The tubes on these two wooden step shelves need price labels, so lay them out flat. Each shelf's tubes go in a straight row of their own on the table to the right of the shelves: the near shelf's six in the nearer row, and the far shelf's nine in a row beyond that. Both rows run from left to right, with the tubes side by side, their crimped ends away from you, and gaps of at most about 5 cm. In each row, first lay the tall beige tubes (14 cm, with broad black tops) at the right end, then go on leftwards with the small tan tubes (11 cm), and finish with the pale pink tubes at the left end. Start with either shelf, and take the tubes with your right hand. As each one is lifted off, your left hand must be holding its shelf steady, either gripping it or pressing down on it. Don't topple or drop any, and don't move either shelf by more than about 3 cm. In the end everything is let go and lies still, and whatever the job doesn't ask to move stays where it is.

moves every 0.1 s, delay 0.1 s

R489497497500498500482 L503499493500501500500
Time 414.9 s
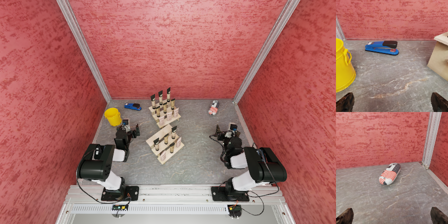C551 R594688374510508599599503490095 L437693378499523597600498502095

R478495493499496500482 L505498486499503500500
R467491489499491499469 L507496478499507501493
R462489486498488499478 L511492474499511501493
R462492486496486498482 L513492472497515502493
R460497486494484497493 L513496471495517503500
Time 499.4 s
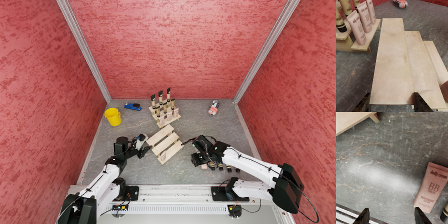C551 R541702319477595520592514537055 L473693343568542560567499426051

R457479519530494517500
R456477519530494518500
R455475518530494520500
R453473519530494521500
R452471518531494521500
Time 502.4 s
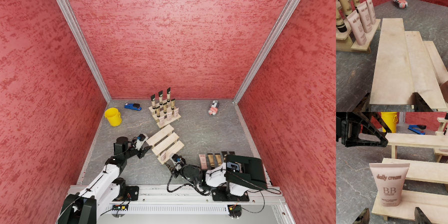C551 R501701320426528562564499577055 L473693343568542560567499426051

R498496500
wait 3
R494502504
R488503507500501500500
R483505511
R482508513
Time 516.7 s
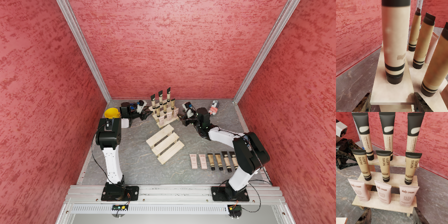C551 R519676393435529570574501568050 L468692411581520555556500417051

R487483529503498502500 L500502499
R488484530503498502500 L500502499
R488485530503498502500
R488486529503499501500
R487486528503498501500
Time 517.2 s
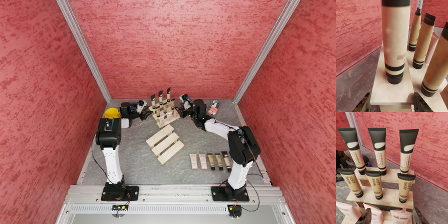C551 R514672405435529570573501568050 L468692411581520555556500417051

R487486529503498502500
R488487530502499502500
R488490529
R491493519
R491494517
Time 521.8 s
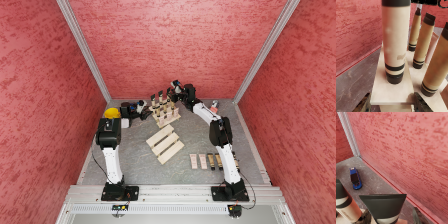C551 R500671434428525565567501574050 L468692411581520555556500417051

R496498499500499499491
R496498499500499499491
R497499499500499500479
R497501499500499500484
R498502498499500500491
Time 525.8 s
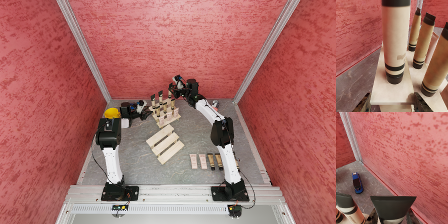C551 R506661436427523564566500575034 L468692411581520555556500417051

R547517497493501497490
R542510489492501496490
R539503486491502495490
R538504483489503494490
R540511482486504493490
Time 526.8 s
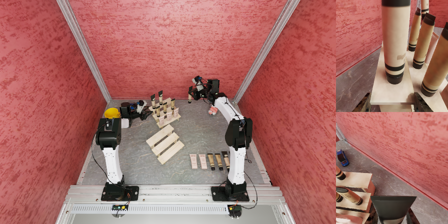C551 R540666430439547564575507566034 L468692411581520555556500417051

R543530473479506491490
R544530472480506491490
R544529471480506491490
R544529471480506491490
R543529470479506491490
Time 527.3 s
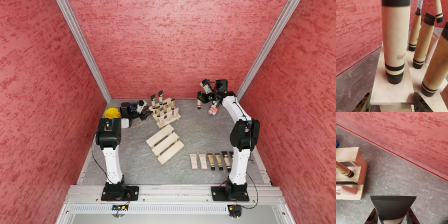C551 R556672423448563558580512559034 L468692411581520555556500417051

R543529469479506491490
R542526469480506491490
R542522470481506491490
R542520470481506491490
R541520470481506491490
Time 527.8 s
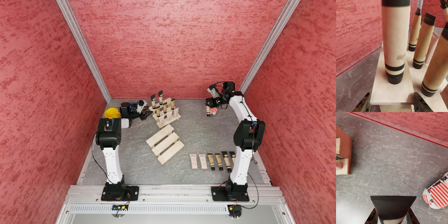C551 R574680414461579546587515548034 L468692411581520555556500417051

R541523469480506492490
R541528468479505492490
R541531467478505492490
R541535466477505492490
R540540466475506492490
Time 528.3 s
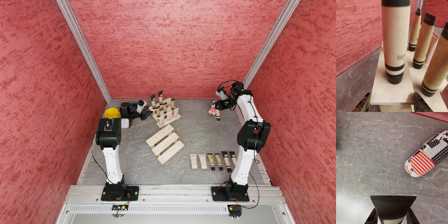C551 R588681407472588539591512539034 L468692411581520555556500417051

R539544465474506493490
R539545464474506493490
R539544463474506493490
R539541463474505493490
R538540463474505494490
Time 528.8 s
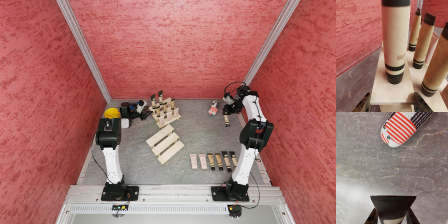C551 R605690399484596523596509528034 L468692411581520555556500417051

R537540462474505494490
R537541459474506494490
R536540459473506494490
R535539459474506494490
R535540459473505495490
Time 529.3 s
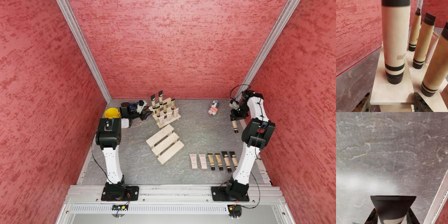C551 R620698392495600507598504518034 L468692411581520555556500417051

R534541458473505495490
R532540459473505495490
R521533463477504497490
R515531466480503499490
R511528468482502500490
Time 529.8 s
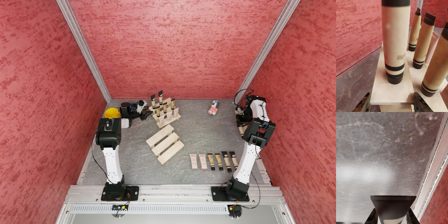C551 R632707385503600492599498511034 L468692411581520555556500417051

R510531469482502500490
R509534469482502501490
R505533471483501502490
R501532473484501503490
R499530475485501503490
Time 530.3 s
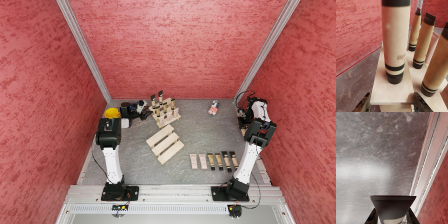C551 R637710383506599488599495509034 L468692411581520555556500417051

R498531476486500503490
R497533476486500504490
R497533476486500504490
R498531477487500504490
R497528477487500504490
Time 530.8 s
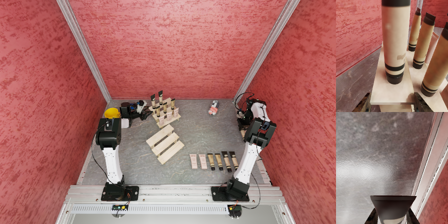C551 R637713382506599488599495509034 L468692411581520555556500417051

R497525476486500504490
R496523477486500504490
R496522477486500504490
R496522477486500504490
R496520477487500504490
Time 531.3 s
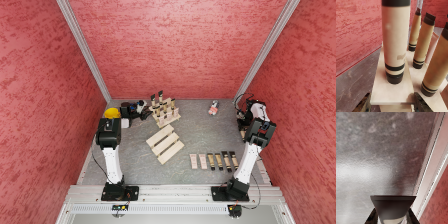C551 R637715382506599487600495509034 L468692411581520555556500417051

R496517478488500503490
R496509483491500503490
R496504488494500502490
R497503492496500502490
R498501496
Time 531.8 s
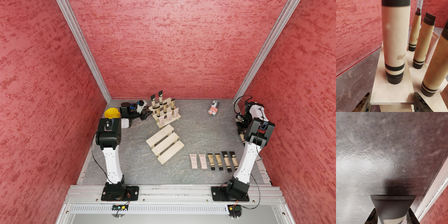C551 R637720377503597477600499509034 L468692411581520555556500417051

R499500498
hold
hold
hold
R499500500500500500514
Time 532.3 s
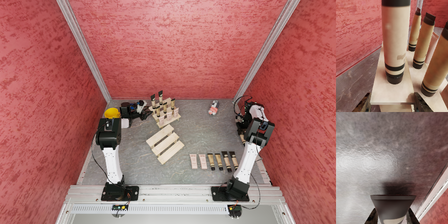C551 R636720377503597476600499509034 L468692411581520555556500417051

R499500500500500500508
R499488500500500500505
R500476501
R497464503502500500500
R494455506505499500500
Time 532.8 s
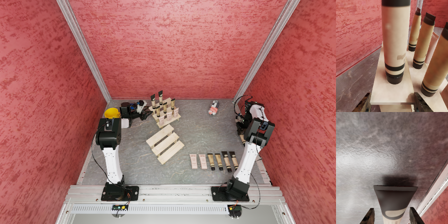C551 R636717376502597475600500509043 L468692411581520555556500417051

R481460506508498502500
R469460508511497503500
R460459512515496503506
R455459520519495503506
R453464525521496503506
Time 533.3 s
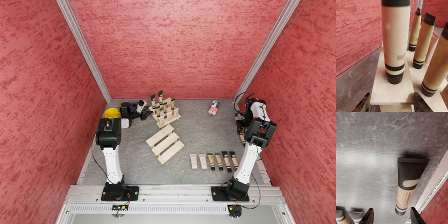C551 R627707375499598479599504513048 L468692411581520555556500417051

R455469526521497504500
R456471525521498504500
R456471525521498504500
R455470526522498505500
R454469527522498505500
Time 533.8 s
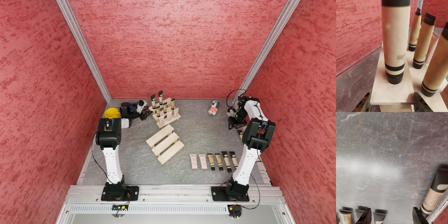C551 R610701378494600494598507520050 L468692411581520555556500417051

R454469527522498505500
R453469526522498505500
R453469525522498506500
R452468525522499506500
R453467527523499507500
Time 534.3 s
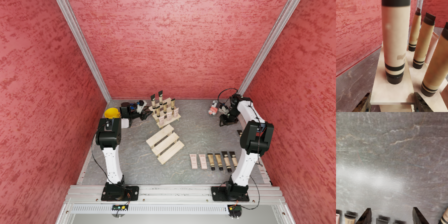C551 R595697381489599506596509525050 L468692411581520555556500417051

R452467527523499507500
R452467527523498507500
R451466527522498507500
R451465527523498508500
R451465526523498508500
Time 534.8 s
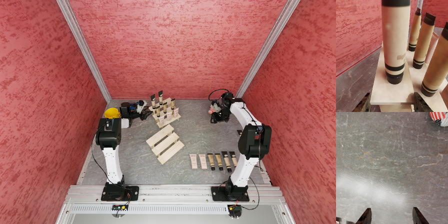C551 R579692386483596521595510531050 L468692411581520555556500417051

R451464525523498508500
R451462526523498509500
R450461527524498509500
R450461527524498510500
R449460526524498510500
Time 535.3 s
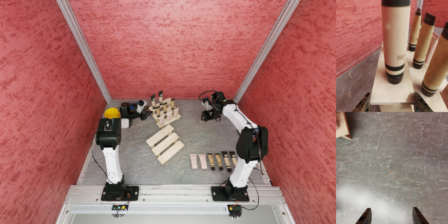C551 R562689390476591534592510537050 L468692411581520555556500417051

R449458527524497510500
R450456527524497510500
R450455527525498510500
R450456527524498510500
R450457526524498510500
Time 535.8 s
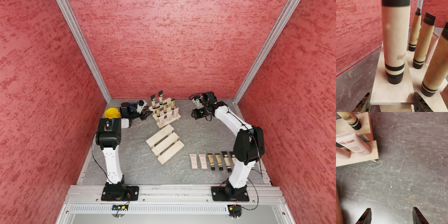C551 R543685395467582547589510545050 L468692411581520555557500417051

R451457527524498510500
R450459527524498510500
R450461528523498510500
R449464529522498510500
R448464530522498510500
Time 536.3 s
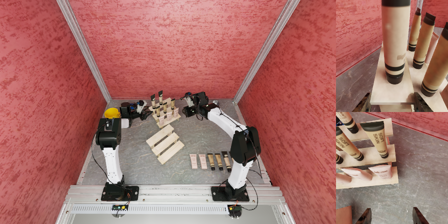C551 R528680398460572557586508551050 L468692411581520555557500417051

R448459531523498511500
R447453531525498512500
R446451530525498513500
R446451530525498513500
R449453529523498513500
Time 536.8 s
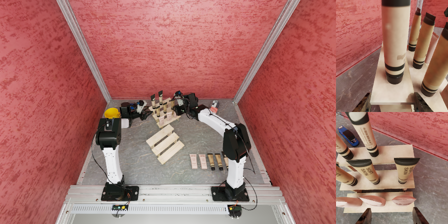C551 R509678405453560565582504557050 L468692411581520555557500417051

R461456524520499512500
R466457522519499511500
R470457521518499511500
R469457521517499511500
R471459517516498510500
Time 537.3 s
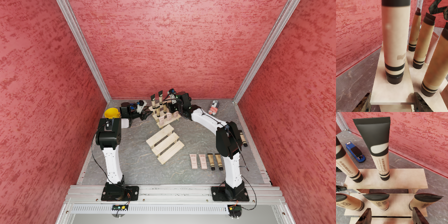C551 R500676411449551569581502558050 L468692411581520555557500417051

R475461513515499509500
R479463512514499509500
R481463514514499509500
R482464515513499508500
R482465515513499508500
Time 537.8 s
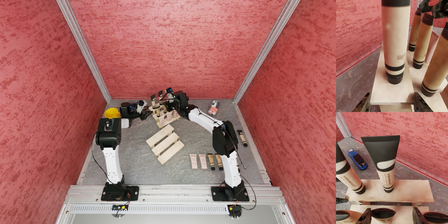C551 R495675414447547571581501559050 L468692411581520555557500417051

R483466515513499508500
R485467512512499508500
R487467510512499508500
R488466508511499507500
R488464507511499507500
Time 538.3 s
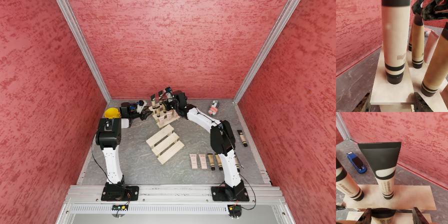C551 R494676416447545571580501559050 L468692411581520555557500417051

R489465507511499507500
R489466507511499507500
R490470506510499507500
R491476504508499505500
R493484502505499504500
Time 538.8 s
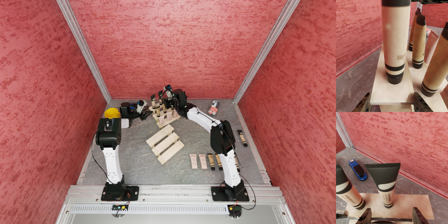C551 R492669418444537574580500560050 L468692411581520555557500417051

R496492500503499502500
R499498500
hold
R501503500
R501504499
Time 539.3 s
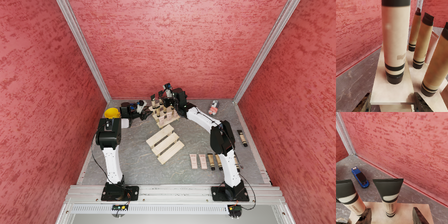C551 R491666418443533575580500560050 L468692411581520555557500417051

R501504499
R501504499
R501504499
R501504499
R501504499
R501504499
R501504499
R496506504
R491509508
R485510513
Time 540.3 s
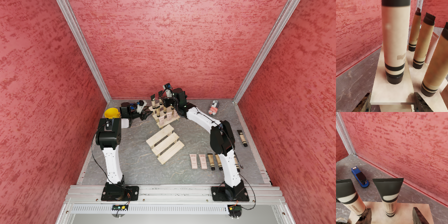C551 R490667419443534575580500560050 L468692411581520555557500418051

R483508515
R485502512
R488498509
R492495506
R495494505
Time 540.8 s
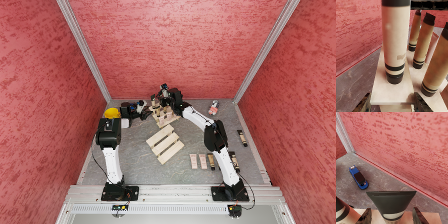C551 R485672424443535574579500561050 L468692411581520555557500418051

R496495503
R497495503
R497495502
R497495502
R497495502501500500491
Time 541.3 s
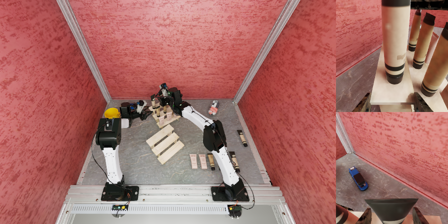C551 R485672424443536574579500561050 L468692411581520555557500418051

R497494502501500501491
R498495501501500500479
R499497500500500500484
R499499500500500500491
R500499500500500500491
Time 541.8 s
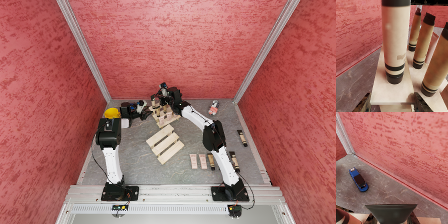C551 R484671425443535574579500561035 L468692411581520555557500418051

R500499500501500500492
R500495500
R500491500
R502485499
R503480497
R503483497
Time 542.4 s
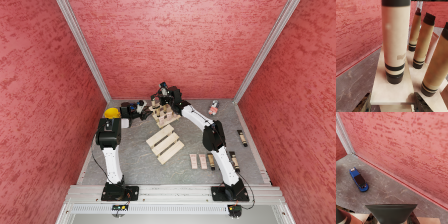C551 R484669425443536574579500561035 L468692411581520555557500418051

R503485497
R502483498
R502481498502500502490
R502481499503500502490
R502480499503500502490
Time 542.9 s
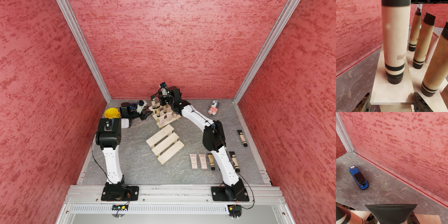C551 R484671424443538573579500561035 L468692411581520555557500418051

R502480499503500502490
R502480499503500502490
R501481499503500502490
R502482499503500502490
R501484499502500502490
R501488499
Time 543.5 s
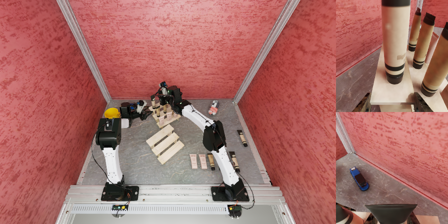C551 R484668424443536574579500561035 L468692411581520555557500418051

R500495500
R500503500
R500506501
R500507501
R500507501
R500506501
R500506501
R500506501
R500506501
R500506501
R502494501
R503482502
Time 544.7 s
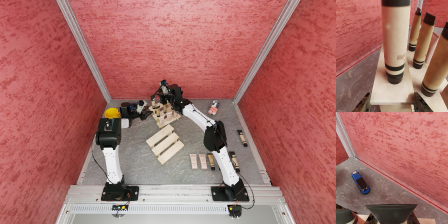C551 R485664424443535574579500561035 L468692411581520555557500418051

R509470501
R513469500
R521484497496499497490
R529490495495500496490
R537490491495500496490
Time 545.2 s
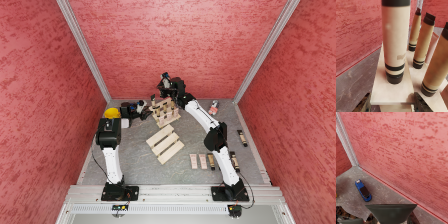C551 R487650424442531575579500561035 L468692411581520555557500418051

R542480486
R543474482
R543474482
R541482483500498500490
R540489485497499499490
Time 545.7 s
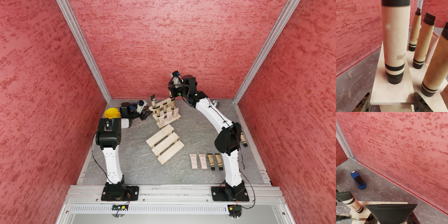C551 R506645419445538574581501559035 L468692411581520555557500418051

R539496485493500498490
R540503482489501496490
R541510479486502495490
R542514477484502494490
R543518476483502494490
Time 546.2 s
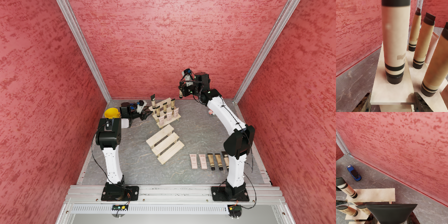C551 R522642415449545573583504555035 L468692411581520555557500418051

R543520476482502494490
R543521475482502494490
R542521474482502494490
R541519473483502495490
R541516473484502495490
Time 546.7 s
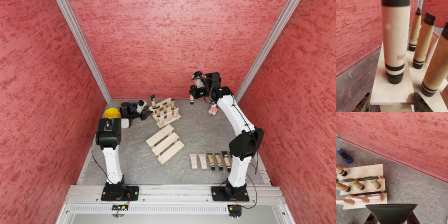C551 R540648410458563565587508548035 L468692411581520555557500418051

R540515473484502495490
R539515473484502495490
R538516473484502496490
R538516473484502496490
R538518473484501496490
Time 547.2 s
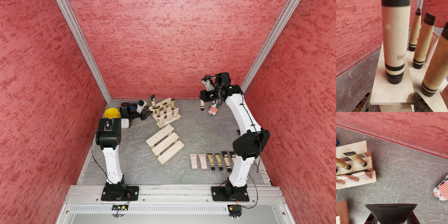C551 R555654405466575557591510541035 L468692411581520555557500418051

R537518473484501496490
R536521474483501496490
R535524474482501497490
R535528475481502497490
R535534476480502496490
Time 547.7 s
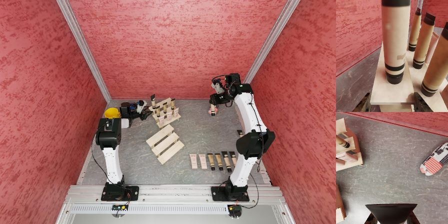C551 R573657397474585546594510533035 L468692411581520555557500418051

R534540476479502496490
R535542476478502496490
R536542476478502496490
R536542476478503495490
R535541476478503495490
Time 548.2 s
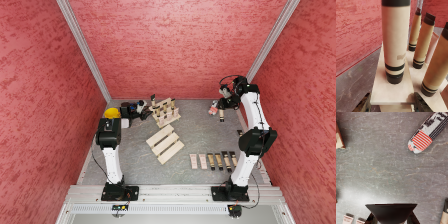C551 R587667392482593531596511525035 L468692411581520555557500418051

R534539475478502496490
R534539475478502496490
R534540474478503496490
R533542473478503496490
R532542473478503496490
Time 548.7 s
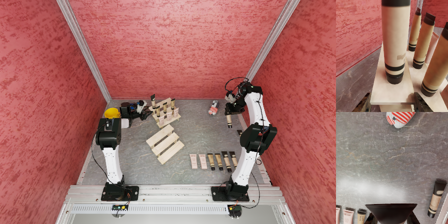C551 R601677388490598516598508517035 L468692411581520555557500418051

R531544472477503497490
R530546471476503497490
R528548471476503497490
R526547471476503497490
R525547471476503498490
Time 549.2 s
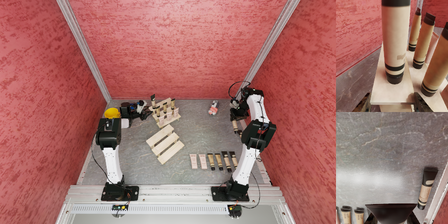C551 R614690385497600500599503510035 L468692411581520555557500418051

R523548470476504498490
R521549471476504498490
R517546473477504498490
R511535476481503499490
R507531477483503500490
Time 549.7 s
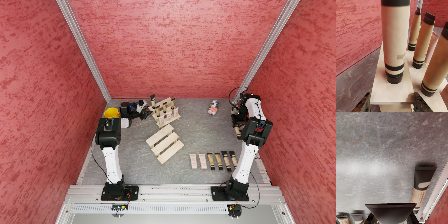C551 R622704381501599484600500505035 L468692411581520555557500418051

R504527478485503500490
R503527479486502500490
R502528480486502501490
R501524479487502502490
R499523479488502502490
